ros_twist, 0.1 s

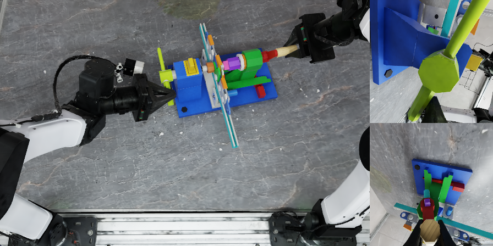R 406 -252 158, 18 40 -90, -93 -23 -29, 20. L 312 31 113, 27 -90 -33, 30 -25 92, 0. Camera 3 6 815, 32 -1 -95, -1 -100 1

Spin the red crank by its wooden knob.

right_twist: {linear: {x: 0.106, y: 0.026, z: -0.063}, angular: {x: 0.00, y: 0.00, z: 0.00}}
right_gripper: {position: 0.016}
left_twist: {linear: {x: 0.000, y: 0.000, z: 0.000}, angular: {x: 0.00, y: 0.00, z: 0.00}}
left_gripper: {position: 0.000}
